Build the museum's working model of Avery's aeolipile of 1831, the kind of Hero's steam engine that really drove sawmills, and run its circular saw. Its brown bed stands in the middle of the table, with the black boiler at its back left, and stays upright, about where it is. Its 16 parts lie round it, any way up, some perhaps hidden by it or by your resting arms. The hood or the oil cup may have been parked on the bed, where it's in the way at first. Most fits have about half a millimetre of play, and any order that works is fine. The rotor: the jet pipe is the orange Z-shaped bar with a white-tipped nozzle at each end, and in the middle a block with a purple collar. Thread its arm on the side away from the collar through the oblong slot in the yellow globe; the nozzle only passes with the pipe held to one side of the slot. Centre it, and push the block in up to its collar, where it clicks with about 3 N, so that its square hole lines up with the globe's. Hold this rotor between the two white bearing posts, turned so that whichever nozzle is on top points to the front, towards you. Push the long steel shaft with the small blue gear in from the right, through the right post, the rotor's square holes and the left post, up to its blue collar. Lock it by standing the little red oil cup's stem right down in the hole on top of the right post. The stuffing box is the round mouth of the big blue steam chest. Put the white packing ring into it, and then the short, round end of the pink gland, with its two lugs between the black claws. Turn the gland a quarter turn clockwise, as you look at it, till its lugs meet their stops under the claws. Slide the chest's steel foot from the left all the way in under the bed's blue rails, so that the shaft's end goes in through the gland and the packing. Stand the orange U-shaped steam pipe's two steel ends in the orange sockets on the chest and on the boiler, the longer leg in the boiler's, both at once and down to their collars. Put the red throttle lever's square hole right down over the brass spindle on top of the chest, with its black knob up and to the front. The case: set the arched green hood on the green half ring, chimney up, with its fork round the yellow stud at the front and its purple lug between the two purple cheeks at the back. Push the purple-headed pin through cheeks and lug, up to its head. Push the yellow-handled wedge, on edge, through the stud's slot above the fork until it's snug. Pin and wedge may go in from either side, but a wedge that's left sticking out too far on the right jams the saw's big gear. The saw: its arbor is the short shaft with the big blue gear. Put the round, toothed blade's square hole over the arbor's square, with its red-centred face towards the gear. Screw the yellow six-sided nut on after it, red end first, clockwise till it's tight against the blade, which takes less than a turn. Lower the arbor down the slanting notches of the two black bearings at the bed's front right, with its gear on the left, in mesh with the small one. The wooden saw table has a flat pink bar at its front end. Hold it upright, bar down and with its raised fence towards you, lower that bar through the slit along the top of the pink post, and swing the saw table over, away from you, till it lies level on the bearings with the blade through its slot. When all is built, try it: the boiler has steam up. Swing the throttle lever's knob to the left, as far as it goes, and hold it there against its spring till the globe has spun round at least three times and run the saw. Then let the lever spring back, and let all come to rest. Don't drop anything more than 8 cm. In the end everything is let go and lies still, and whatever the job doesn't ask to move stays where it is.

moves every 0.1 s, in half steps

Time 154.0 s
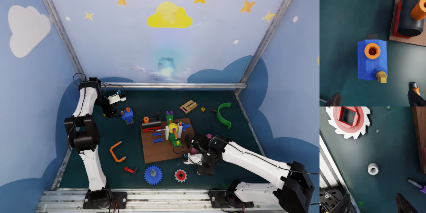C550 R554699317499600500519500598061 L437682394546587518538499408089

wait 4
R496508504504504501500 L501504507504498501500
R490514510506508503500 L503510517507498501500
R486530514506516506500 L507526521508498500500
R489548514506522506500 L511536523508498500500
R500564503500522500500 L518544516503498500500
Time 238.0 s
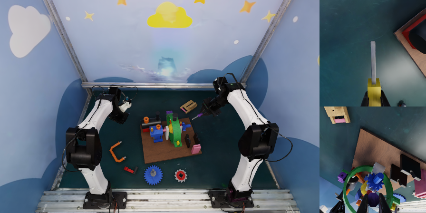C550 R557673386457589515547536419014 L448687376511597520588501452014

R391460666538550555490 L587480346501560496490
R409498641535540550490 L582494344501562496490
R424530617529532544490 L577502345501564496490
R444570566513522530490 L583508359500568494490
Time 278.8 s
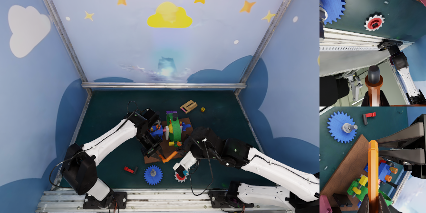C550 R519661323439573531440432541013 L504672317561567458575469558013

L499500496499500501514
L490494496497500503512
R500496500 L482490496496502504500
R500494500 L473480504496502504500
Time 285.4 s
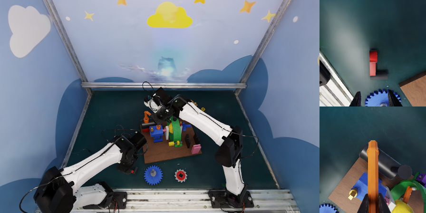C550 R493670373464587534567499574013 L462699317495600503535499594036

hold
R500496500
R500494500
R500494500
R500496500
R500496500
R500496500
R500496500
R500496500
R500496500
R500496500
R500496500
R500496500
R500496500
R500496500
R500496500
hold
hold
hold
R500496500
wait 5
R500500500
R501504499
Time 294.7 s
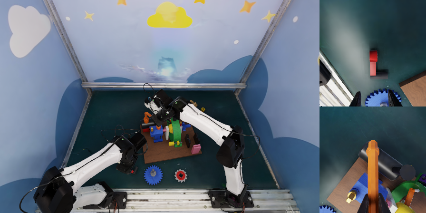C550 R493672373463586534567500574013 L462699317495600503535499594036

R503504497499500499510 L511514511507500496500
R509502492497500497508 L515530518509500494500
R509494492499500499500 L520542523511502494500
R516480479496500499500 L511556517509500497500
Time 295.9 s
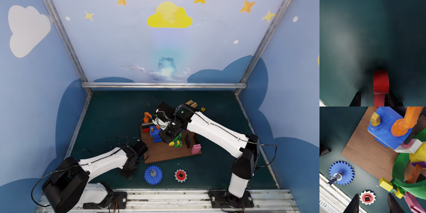C550 R509673341482598513570504571039 L462716316493600501537501593036

R567550372482516484506 L501500510
R572552382486516486500 L501500510
R569548393490516490500 L501500510
R559552414494514494500 L501500510
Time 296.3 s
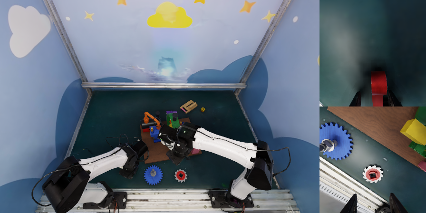C550 R522685321497600502574501568043 L462716317493600502537500593036

R547558431497512497500 L501500507
R531558455500510500500 L501498504
R521556470501506501500 L500498503
R506538486503504506500
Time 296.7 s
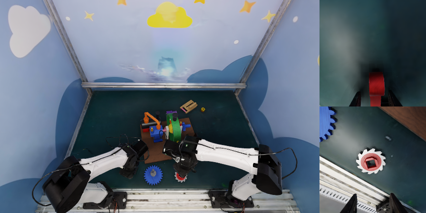C550 R531696312506600498576497565043 L462716317492600503537500593036

R494524497504504510500
R486508503507502513500
R487500501506502511500
R490496501504502510500
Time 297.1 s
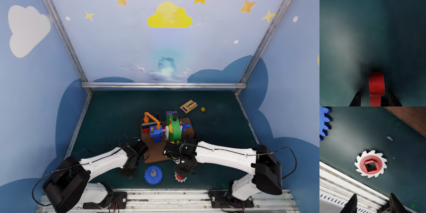C550 R530699312505600498576498565043 L462716317492600503537500593036

R492494500504502510500
R493494499504500510500
R494494500504500507500
R496494499504500507500
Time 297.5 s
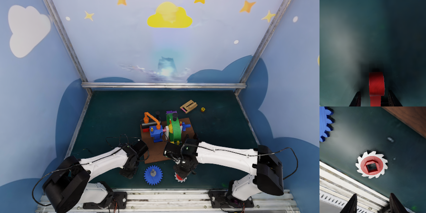C550 R530699312503600499576499565043 L462716317492600503537500593036

R494494500503500506500
hold
hold
hold
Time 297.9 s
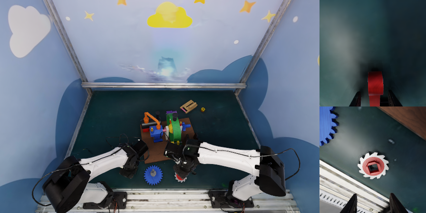C550 R529698312500600500576500564043 L462716317493600503537499593036

hold
hold
R496508504501494501500 L501500499500500500464
R487516507503488506500 L500500500500500500463
R483530511504480507500 L500500500500500500484
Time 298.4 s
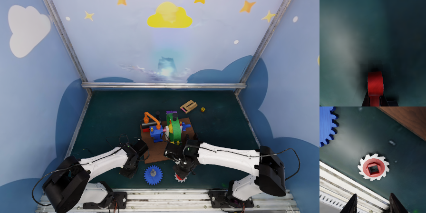C550 R529699312499600501576500566043 L462716317493600504537499593011

R482542515504472510500 L499502499500500500489
R487550513503470506500 L500502497500500500489
R494552511500472500500 L499502499499500499489
R496548507499476499500
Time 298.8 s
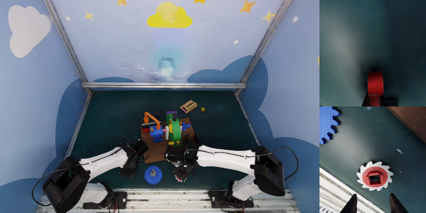C550 R528706312497600502567501574043 L462716317493600504537499593011

R499540507497480497500
R501534504497484497500
R501528504497488497500
R503528503497490497500
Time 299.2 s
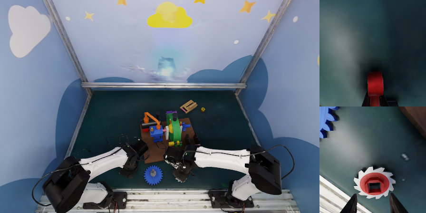C550 R528710312498600501562500578043 L462716317493600503536499593011

R506528503496490496500
R506526503496492496500
R503526503496494496500
R503524503497496497500
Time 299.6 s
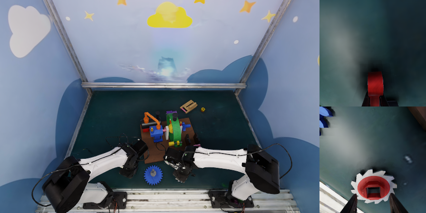C550 R529712312499600501560500580043 L462716317493600503537499593011

R503520503
R504516501
R501512501
R501510501
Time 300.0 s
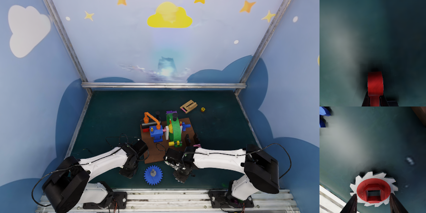C550 R529713312498600501560500580043 L462716317493600503537499593011

R503510503496496496500
R504510501496496496500
R501508501
hold
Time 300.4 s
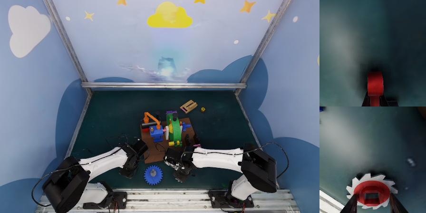C550 R530715312500600500559500581043 L462716317493600503537499593011

hold
R497498500
R497498500
R497498500
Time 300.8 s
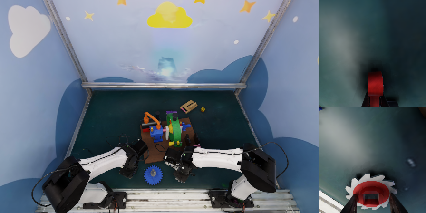C550 R530715313501600500559500581044 L462716317493600503537499593011

R497498500
R497498500
hold
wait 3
R500500500500500500473 L494492489497500503490
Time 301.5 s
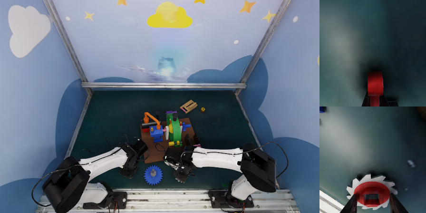C550 R529715313500600500559500581038 L462716317493600503537499593011

R500500500500500500473 L489484480491500506490
R500500500500500500485 L494462480490502499490
R500500500501500499488 L506442486490502490490
R500500500501500499488 L540408514502502465490
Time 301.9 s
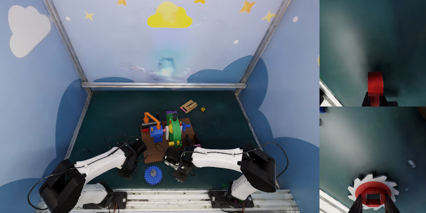C550 R529715313500600500559500581029 L461712314496600498537503593011

R500500500500500500488 L563386536507504445490
L579368560520506424490
L590360574530510411490
L591358590543518407490
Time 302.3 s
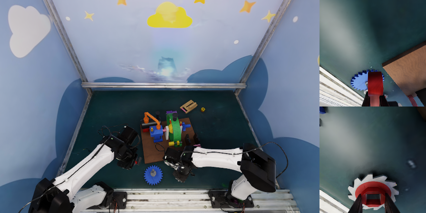C550 R529715313500600500559500581029 L470694323531595508531482593011

L595356602559522406490
L591356610570528409490
L587350611581532411490
L574358598587536420490
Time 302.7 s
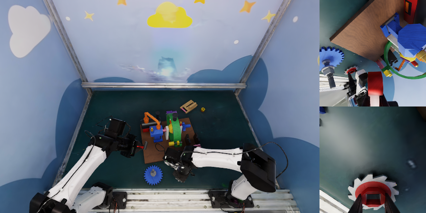C550 R529715313500600500559500581029 L480679338567569527522447582011

L563364584591540427490
L550372568595542437490
L542374560599542444490
L534390551598540454490
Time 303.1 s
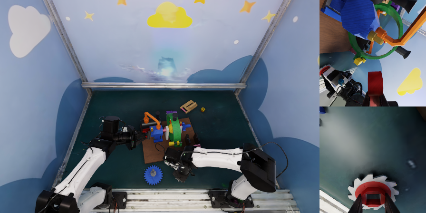C550 R529715313500600500559500581029 L485669347587536533512419557011

L528402545595536462490
L524418538591532469490
L522430534588530475490
L521446524581526479490
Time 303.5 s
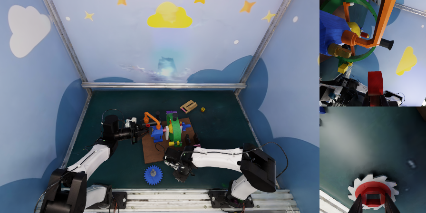C550 R529715313500600500559500581029 L488667353595514528505405530011

L521456519575524482490
L518470510565520486490
L518480507555516488490
L516494502544514490490
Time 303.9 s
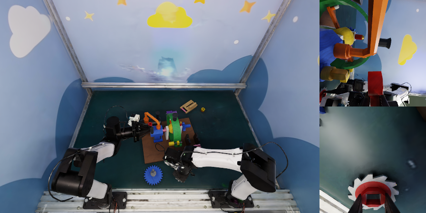C550 R529715313500600500559500581029 L490670356597505522502401512011

L514504500534510492490
L510506499527508493490
L510506499523506494490
L510496499521506496490
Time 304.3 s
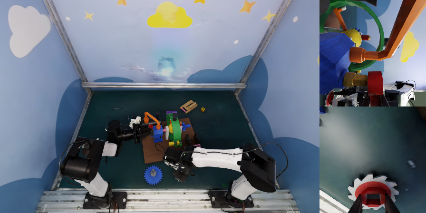C550 R529715313500600500559500581029 L490676357598503520501400508011

L509490497520504494490
L509488497516504496490
L509488497513504496490
L509488497510504496490
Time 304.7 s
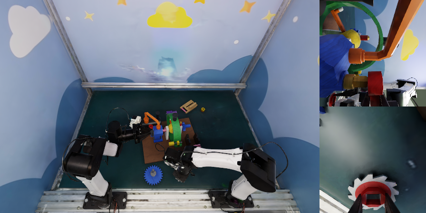C550 R529715313500600500559500581029 L491676357598501520500400504011

L509488497509504497490
L509486497509504497490
L509488497509502497490
L507488499509502497490
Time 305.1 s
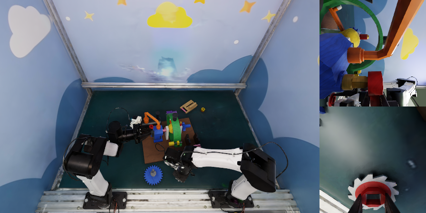C550 R529715313500600500559500581029 L491676356598500519500400503011

L503488500507502499490
L500490503507500499490
L500490503
L500492503
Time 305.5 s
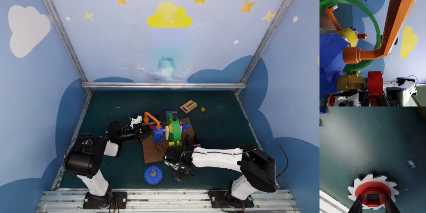C550 R529715313500600500559500581029 L492675356598499518499400501011

L500494503
L500496503
L500496503
L500496503
L500496503
L500498503
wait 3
L500504500
L500512497
L500516497
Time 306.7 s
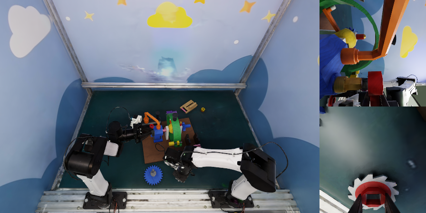C550 R529715313500600500559500581029 L492675356598499518499400500011

L500516497
L501514496
L500510494
L500510494
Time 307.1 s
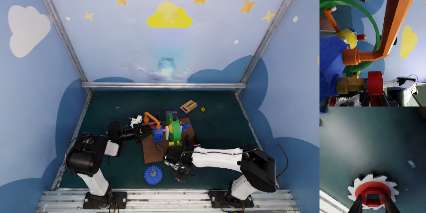C550 R529715313500600500559500581029 L492675356598499518499400499011

L500512494
L500512494
L500512494
L500510494
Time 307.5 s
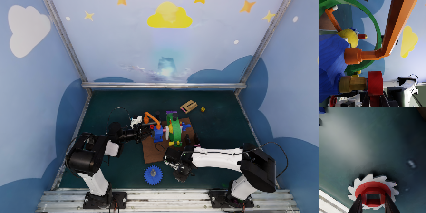C550 R529715313500600500559500581029 L492676356598499518499400500011

L500506497
hold
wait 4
L500506500
L500510500
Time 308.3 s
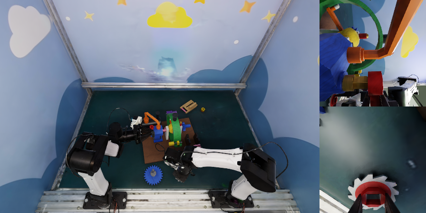C550 R529715313500600500559500581029 L492677356598499518499400500012

L500514500497500500490
L500516500
L500510500
L499510499497500500490
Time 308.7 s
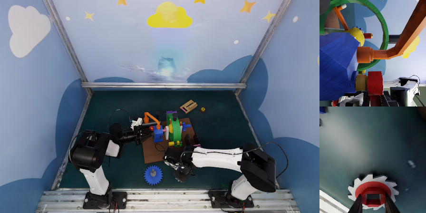C550 R529715313500600500559500581029 L492680356598499518499400502011

L499510499
L499510499
L500514500496500501490
L500518500493500501490
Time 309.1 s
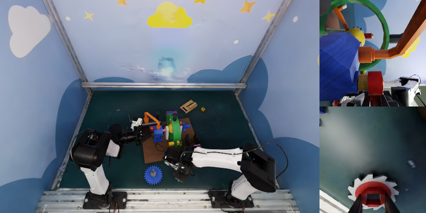C550 R529715313500600500559500581029 L492681356598499518499400501011

L500520500490500501490
L500522500490500501490
L499522499487500501490
L499522499486500503490
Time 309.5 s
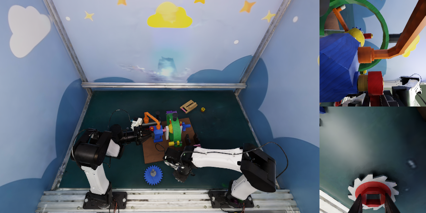C550 R529715313500600500559500581029 L492681356598498518499400498011

L499522499486500503490
L499522499484500501490
L499522499484500501490
L499522499484500501490
L499522499483500503490
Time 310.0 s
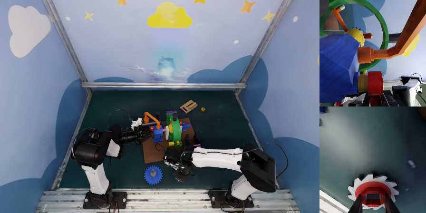C550 R529715313500600500559500581029 L492681356598498518498400498012

L499520499483500503490
R507490496500500497490 L500514500490500501490
R513482493497500494490 L500504500497500500490
R503462497497500503490 L500502500
R487442504500500514490 L500500500500500500490
R453416521508496540490 L500500500500500500514
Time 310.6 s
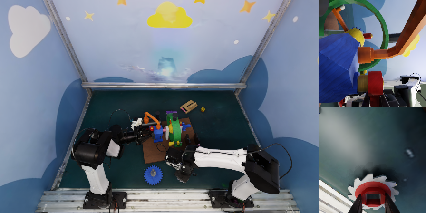C550 R531711312500600499559501581029 L492681356598498518499400498012

R428398538515494561490 L500502500500500500510
R412382556525490582490 L493502496500502500508
R403374567535488598490 L486492491504504499500
R412368573546484601490 L473494484499506501500
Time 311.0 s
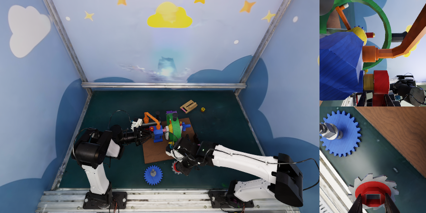C550 R523695319464593509555513582029 L491682355598499517499400500021

R420362573553482599490 L461496477493508501500
R422348574563482598490 L451486464484508501512
R425334577571482598490 L445478456476506501512
R433324572581482594490 L454456445473504501522
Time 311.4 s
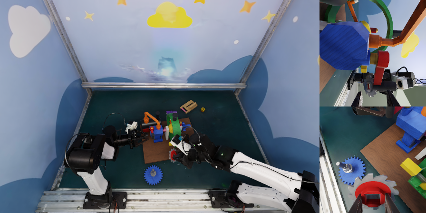C550 R517680328429565527546513588029 L483681351599501517500401511036

R442314566587482591490 L462436442476500501516
R457316553590484585490 L483430440477500503525
R473318541590486580490 L498438443473500504517
R487356530576492563490 L526440461474500508524
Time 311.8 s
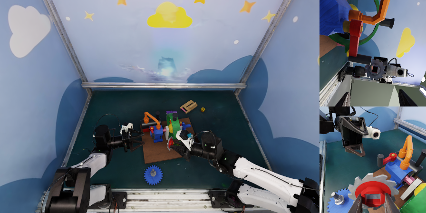C550 R514666336412528538539497592029 L481670342598504518501402520068

R498388521562496549490 L545432478479498513516
R501410513548496537490 L569414491493500513520
R504422510539498529490 L579408498504500510512
R499430507531498523490 L576422495508504506510
